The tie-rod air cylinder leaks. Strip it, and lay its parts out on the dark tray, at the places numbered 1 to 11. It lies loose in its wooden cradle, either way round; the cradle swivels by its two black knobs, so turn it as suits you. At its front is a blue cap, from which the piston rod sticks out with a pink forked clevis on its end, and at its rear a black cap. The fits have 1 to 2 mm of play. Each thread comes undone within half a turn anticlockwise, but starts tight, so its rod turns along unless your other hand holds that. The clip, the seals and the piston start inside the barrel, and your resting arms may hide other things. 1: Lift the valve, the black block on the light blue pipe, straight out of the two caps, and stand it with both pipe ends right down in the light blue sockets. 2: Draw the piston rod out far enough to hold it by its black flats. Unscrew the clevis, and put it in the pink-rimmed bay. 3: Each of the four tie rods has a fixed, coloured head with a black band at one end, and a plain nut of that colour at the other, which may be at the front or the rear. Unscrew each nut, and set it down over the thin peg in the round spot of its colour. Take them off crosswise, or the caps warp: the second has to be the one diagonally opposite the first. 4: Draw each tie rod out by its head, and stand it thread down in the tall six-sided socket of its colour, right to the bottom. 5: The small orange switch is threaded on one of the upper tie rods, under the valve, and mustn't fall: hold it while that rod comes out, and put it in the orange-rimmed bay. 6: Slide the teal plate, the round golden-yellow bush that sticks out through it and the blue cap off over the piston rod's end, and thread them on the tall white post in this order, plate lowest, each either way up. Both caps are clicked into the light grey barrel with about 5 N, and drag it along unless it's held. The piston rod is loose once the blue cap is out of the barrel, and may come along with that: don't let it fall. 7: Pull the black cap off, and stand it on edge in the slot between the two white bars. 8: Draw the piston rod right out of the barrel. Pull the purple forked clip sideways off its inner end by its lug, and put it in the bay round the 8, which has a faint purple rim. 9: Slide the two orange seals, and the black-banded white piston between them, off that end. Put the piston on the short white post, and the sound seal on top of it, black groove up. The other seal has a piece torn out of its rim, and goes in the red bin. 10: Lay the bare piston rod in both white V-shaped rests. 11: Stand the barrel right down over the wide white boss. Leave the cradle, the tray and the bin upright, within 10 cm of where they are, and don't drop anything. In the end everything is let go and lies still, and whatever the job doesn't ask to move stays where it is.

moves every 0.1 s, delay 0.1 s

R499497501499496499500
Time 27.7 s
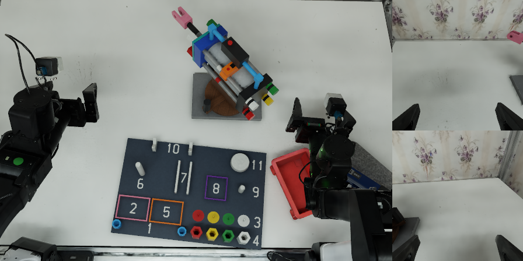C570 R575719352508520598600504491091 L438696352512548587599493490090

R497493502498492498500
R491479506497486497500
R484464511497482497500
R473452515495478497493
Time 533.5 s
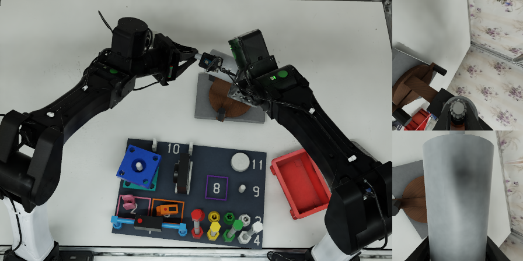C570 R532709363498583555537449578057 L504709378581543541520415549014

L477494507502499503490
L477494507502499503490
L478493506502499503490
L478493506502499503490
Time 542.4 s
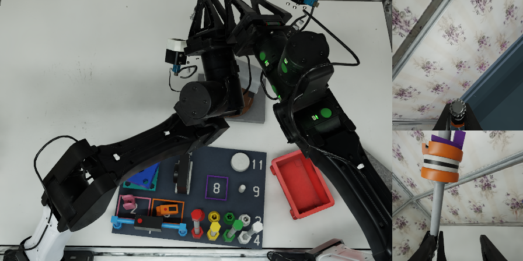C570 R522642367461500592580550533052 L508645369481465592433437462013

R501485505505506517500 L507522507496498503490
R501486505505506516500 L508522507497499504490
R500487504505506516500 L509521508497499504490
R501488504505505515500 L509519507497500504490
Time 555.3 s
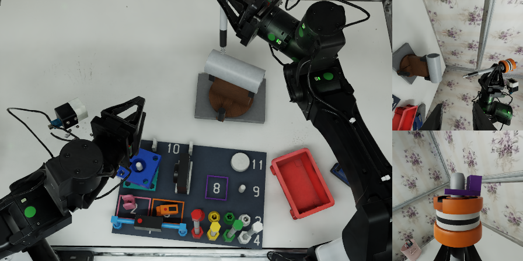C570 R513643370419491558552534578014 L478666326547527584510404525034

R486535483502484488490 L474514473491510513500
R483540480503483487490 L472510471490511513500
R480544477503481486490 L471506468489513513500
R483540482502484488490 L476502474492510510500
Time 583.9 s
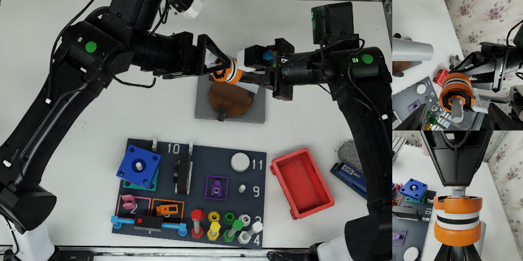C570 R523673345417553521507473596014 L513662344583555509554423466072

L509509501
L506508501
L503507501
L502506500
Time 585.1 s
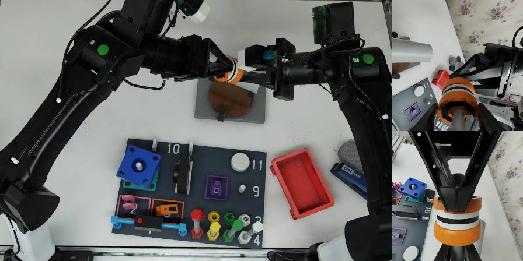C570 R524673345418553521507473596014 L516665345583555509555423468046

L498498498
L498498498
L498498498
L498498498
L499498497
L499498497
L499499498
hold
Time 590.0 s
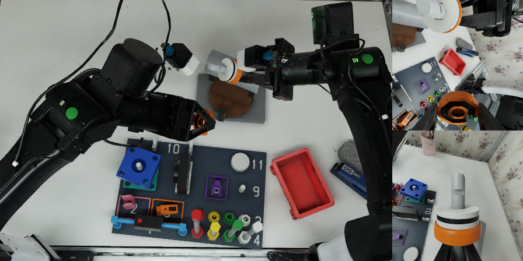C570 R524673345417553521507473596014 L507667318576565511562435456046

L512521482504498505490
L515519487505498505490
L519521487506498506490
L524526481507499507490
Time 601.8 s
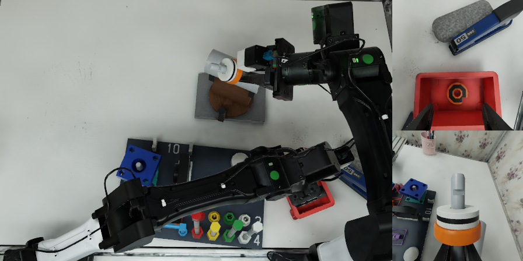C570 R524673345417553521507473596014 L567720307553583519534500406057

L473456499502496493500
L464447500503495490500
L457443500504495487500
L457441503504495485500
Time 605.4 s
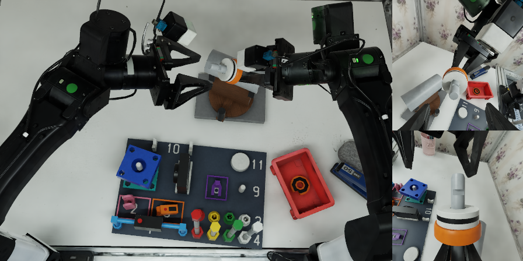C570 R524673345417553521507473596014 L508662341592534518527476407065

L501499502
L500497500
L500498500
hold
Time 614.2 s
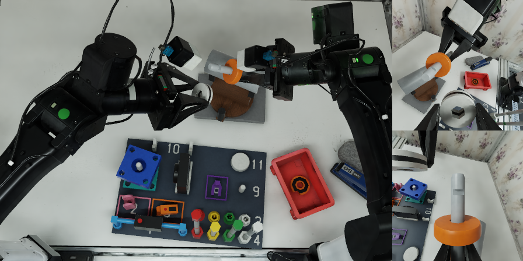C570 R524673345417553521506473596014 L507665329585547523536480409041

L507549482495489514490
L510546483495489514490
L512544485496489514490
L513544486496490514490
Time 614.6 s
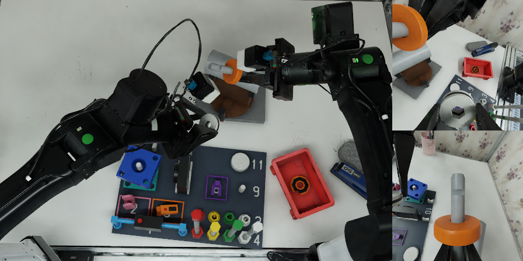C570 R524673345417553521506473596014 L511677321577558525542482411041

L507539494496491512490
L509545496495491514490
L512550495495491516490
L516555491494491518490
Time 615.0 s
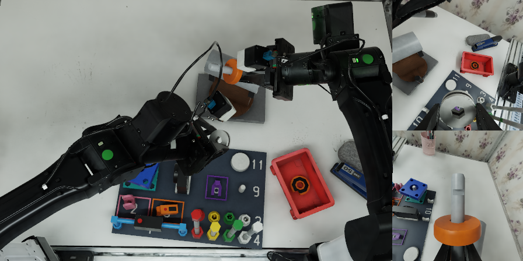C570 R524673345417553521507473596014 L516684316571565527547484413041

L511543492495493514490
L511538495495492514490
L513535495496492515490
L518541494495492517490
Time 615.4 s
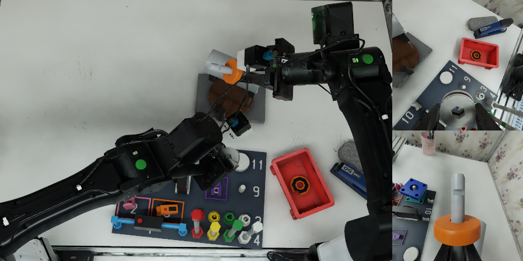C570 R524673345417553521507473596014 L521695311562574526551487415041

L518552489494493520490
L512557490493492522490
L508555493493492522490
L503553495494493522490
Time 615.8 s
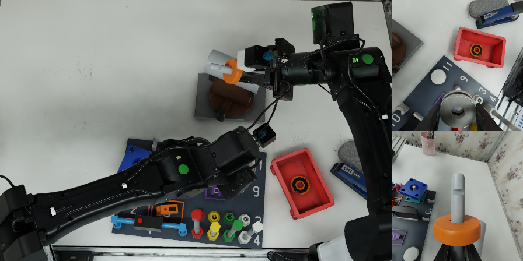C570 R524673345417553521507473596014 L530706307551583523554490416041

L499550496494494520490
L495547496495494519490
L492543496496495518490
L491534497497495515490
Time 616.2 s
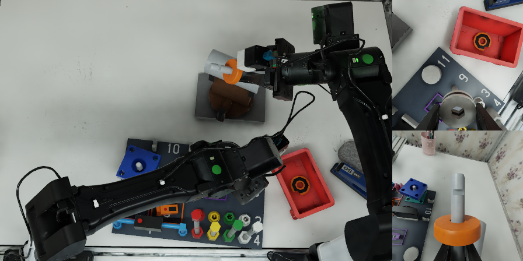C570 R524673345417553521507473596014 L534717306538590519557493418041

L490530497497496513490
L490528498498496512490
L490528498498497511490
L490528498498497511490
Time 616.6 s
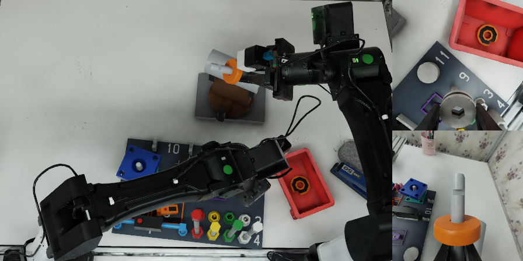C570 R524673345417553521507473596014 L534722306533593518559495419041

L490528497498497511490
L490527497498497511490
L491526497498497511490
L490525497498498511490
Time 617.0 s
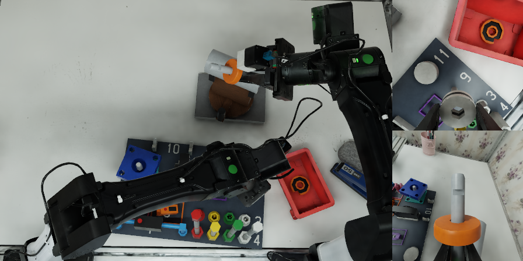C570 R524673345417553521507473596014 L534725306529594516559495420041

L490522497499498510490
L489520497499498509490
L489518497499498508490
L489518497499498508490
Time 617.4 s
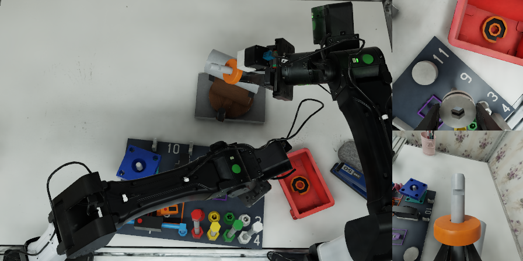C570 R524673345417553521507473596014 L535726306528595516559496420041

L489518497499498508490
L489518497499498508490
L490516497500498508490
L492512498500498506490
L495506499500499504490
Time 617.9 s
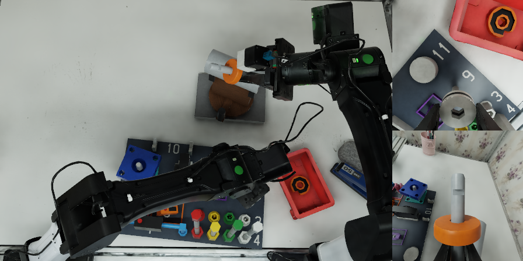C570 R524673345417553521507473596014 L533730305523596515560498420041

L497501501
L499500502
L501499502
L501499501
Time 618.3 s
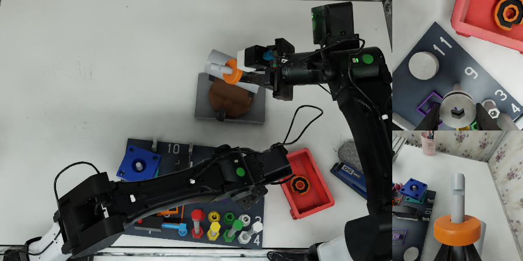C570 R524673345417553521507473596014 L532731305520597516561500421041

hold
hold
hold
L502499500
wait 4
L500505500
L500508500
L500509500
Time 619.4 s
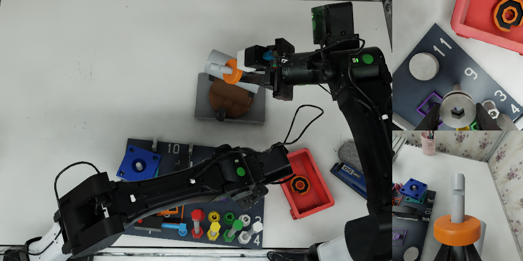C570 R524673345417553521507473596014 L532731305520597516561500421041

L499509499
L497508499
L496510499
L496511498
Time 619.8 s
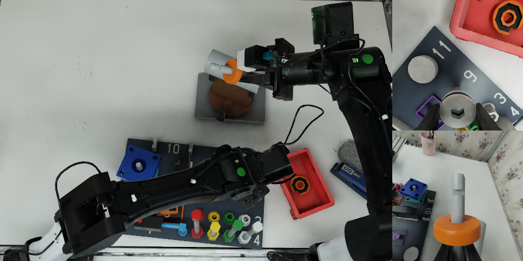C570 R524673345417553521507473596014 L533731305521596516561500421041

L496513498
L497513498
L497513499
L497514498
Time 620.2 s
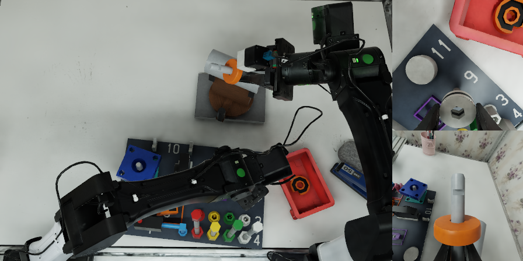C570 R524673345417553521507473596014 L533733305521596516561500421041

L497511498
L497509498
L497508499
L497508499
L497508499
L497508498
L497508498
L497508499
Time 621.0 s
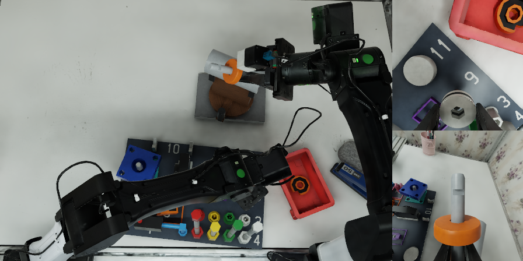C570 R524673345417553521507473596014 L533734305521596516561500421041

L497507499
L497506498
L496505498
L496505498
L496504498
L495503498
L495503498
L496503498
L499498499
L498498499
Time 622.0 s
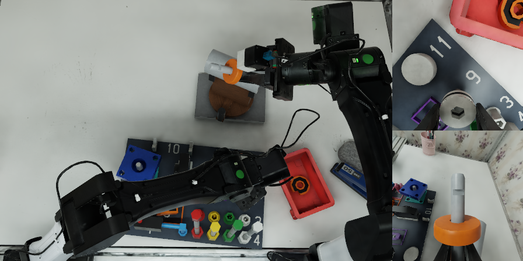C570 R524673345417553521507473596014 L532735305520597516561500421041

L498498499
L499498499
L499498498
L499498499
L499498499
L498498499
L499498499
L499498499
L499498499
L499498500
L499498500
L500498500
L500498500
L500498500
L500498500
L500498500
L500498500
L500498500
L500498500
hold
L500498500
L500504500
L500509500501500500490
L501513500
L501512500
L501513501
L501514501501500500490
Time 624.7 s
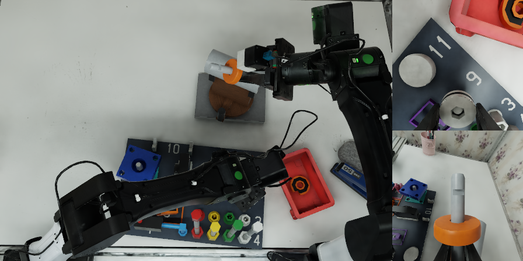C570 R524673345417553521507473596014 L532737305521596516561500421041

L500517501
L500518501
L501516501
L501514501
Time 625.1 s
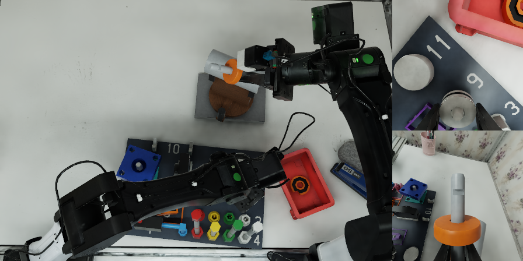C570 R524673345417553521507473596014 L532739305522596517561500421041

L500513501
L500512500
L500512501
L500512501
L500512500
L500512500
L500511501
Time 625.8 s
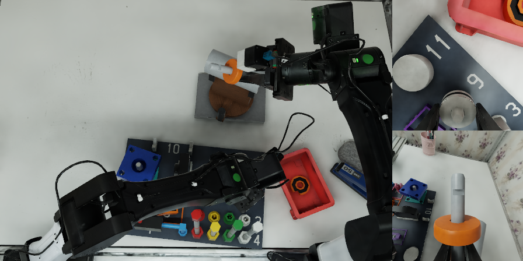C570 R524673345417553521507473596014 L532740305523596517561500421041

L500510501
L500506501
L500502501
hold
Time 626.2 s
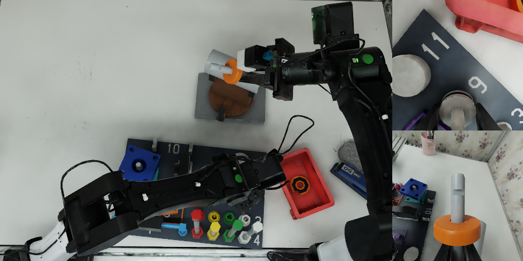C570 R524673345417553521507473596014 L532743305521596517561500421041

hold
L500499500500500500515
L500499500500500500515
L500499500500500500514
hold
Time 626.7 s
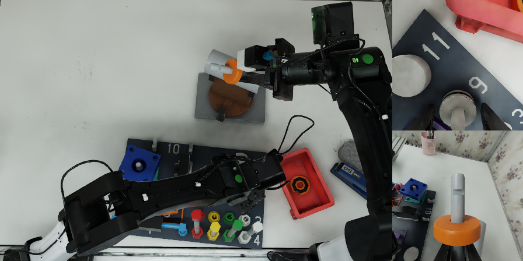C570 R524673345417553521507473596014 L532743305521596517561501421054

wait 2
L499487499
L498475498
L498463498
L501451499501500497500
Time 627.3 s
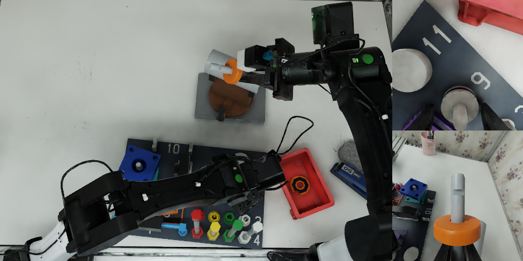C570 R524673345417553521507473596014 L530742304518597516561502421054

L501441504503501492500
L498434509504503488500
L487427509506505482500
L476425507506506479500
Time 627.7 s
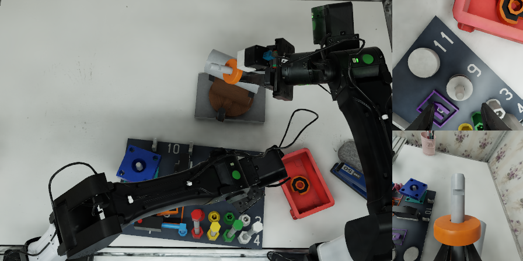C570 R524673345417553521507473596014 L529730305522596517560501420054

L464427507506506477506
L466426508506506474506
L470426515505505473510
L472427520505505474507
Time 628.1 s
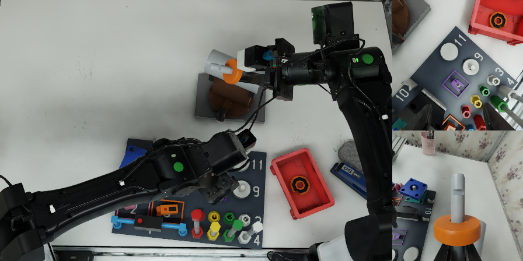C570 R524673345417553521507473596014 L517714307536591520558495419060

L478428527503505475509
L479430529502506477505
L484430532501507478500
L488425533501508478500
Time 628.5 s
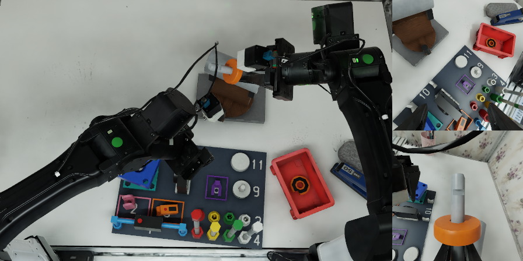C570 R524673345417553521507473596014 L505693319555580522557483420071

L494422534500509478500
L498428534498509480500
L509443532495510482500
L516455528492510483500
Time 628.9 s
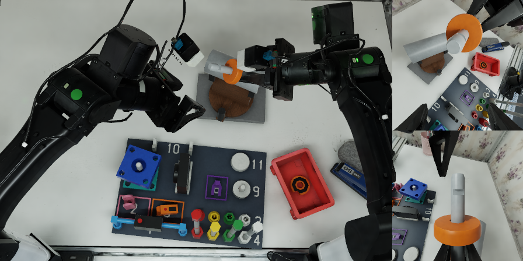C570 R524673345417553521507473596014 L502671335570568523552472419071

L519470514493510486500
L517480503495508489500
L513486495496507492500
L512484496498505492500
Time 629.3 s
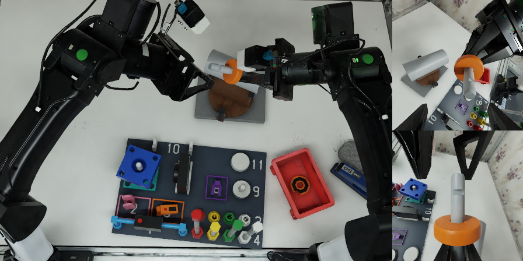C570 R524673345417553521507473596014 L507666343577563514545462419071

L512482500500504492500
L512485501500503492500
L512485502500503492500
L512484502501503492500
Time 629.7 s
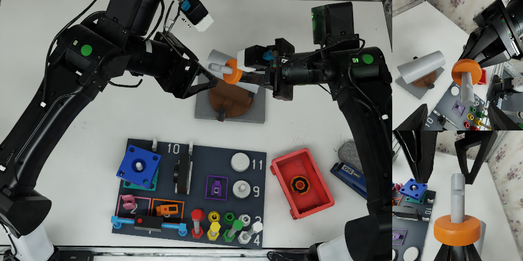C570 R524673345417553521507473596014 L509666343578561511544459420071

L510482501502503493500
L508481499503503493500
L507481498503503493500
L506483497503503494500
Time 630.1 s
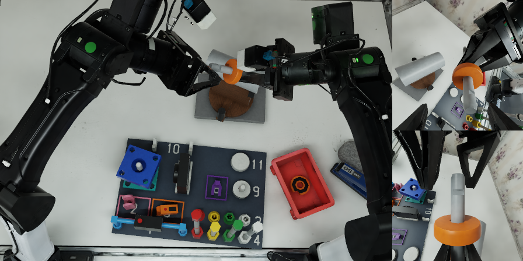C570 R524673345417553521507473596014 L510666344579561510543457421071

L506483498503503494500
L505484498503503494500
L504487499503502495500
L502493500502501497500
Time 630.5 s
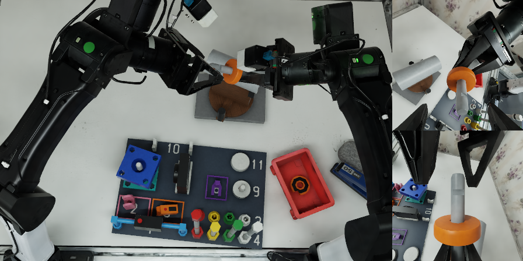C570 R524673345417553521507473596014 L511663344581557509540456419071

L500496500
L499498499
L498499499
L498500499
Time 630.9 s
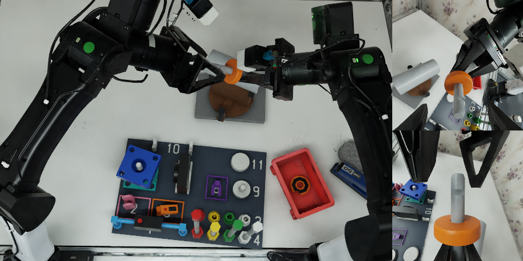C570 R524673345417553521507473596014 L512662344583556509538456419071

L498500499
L498500499
L498500499
L498500499
L498499499
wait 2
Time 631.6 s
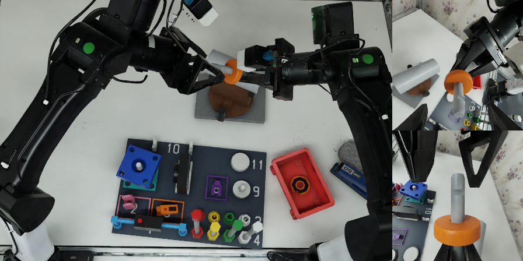C570 R524673345417553521507473596014 L512662344583556509538456419071

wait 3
L505504501
L509507501500500499500
L512510502
L515510503501499498500
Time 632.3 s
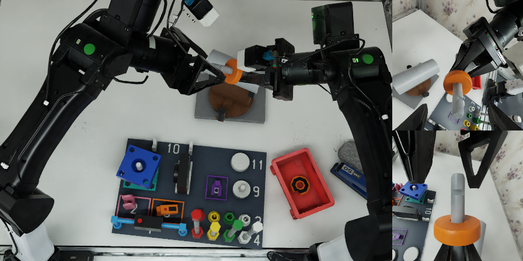C570 R524673345417553521507473596014 L513663343583556509538456419071

L516507504502499497500
L515505505503498496500
L511501505503498497500
L507496504503499497500
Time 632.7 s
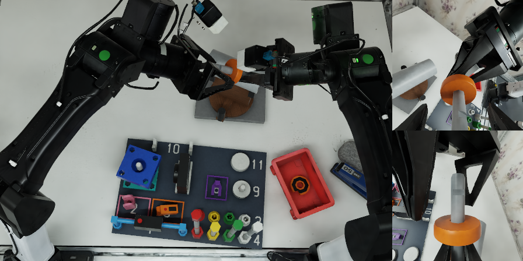C570 R524673345417553521507473596014 L517668343583555508538454420071

L504493504503499498500
L502494503503499499500
L502496502
L502496502
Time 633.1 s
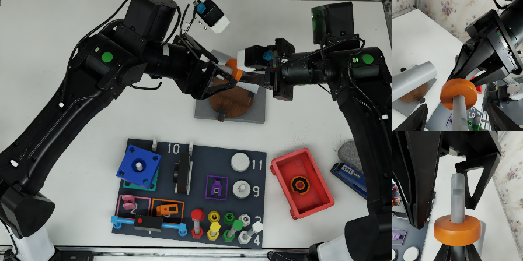C570 R524673345417553521507473596014 L518668344584554509538454420071

L501496501
L502499501
L503501502
L505503502
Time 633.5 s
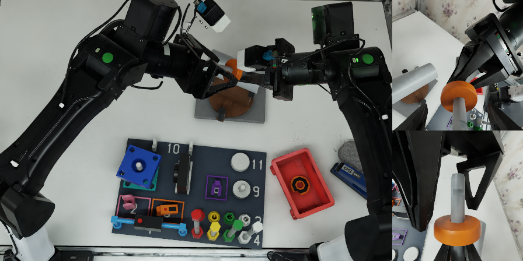C570 R524673345417553521507473596014 L518667344584553511538456419071

L506506502
L507507501
L508507501
L506508502
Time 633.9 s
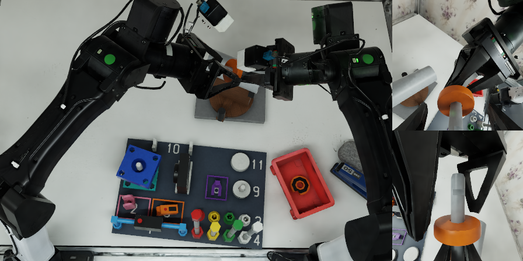C570 R524673345417553521507473596014 L520666344585552511537457418071

L504509503
L503509504
L502509504
L502509504
L502509504
L502509504498500501460
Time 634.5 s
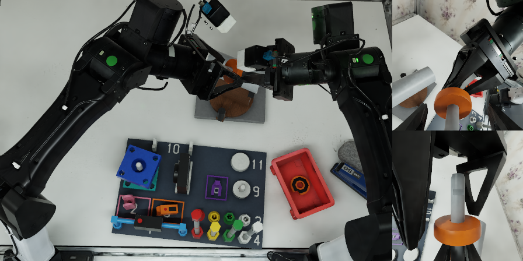C570 R524673345417553521507473596014 L520666343585552511537457418071

L502508503498500501460
L502508503498500501460
L503505499498502500460
L502505499498501500460
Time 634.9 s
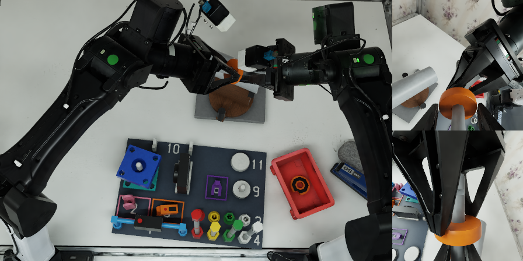C570 R524673345418553521507473596014 L520667345584552512539457419045

L502504498498501500460
L501504498
L501504498
L501504498
L501504498
R498499500 L501504498
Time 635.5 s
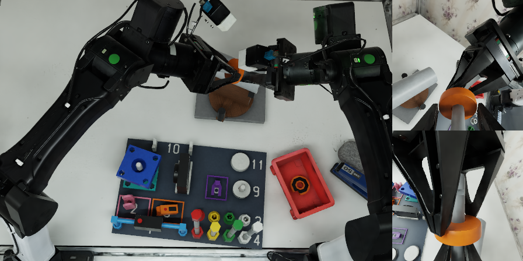C570 R524673345418553521507473596014 L521667345585552512538456419045

L500503498
L500503498
L500503498
L500503498
L500503498
L500503498
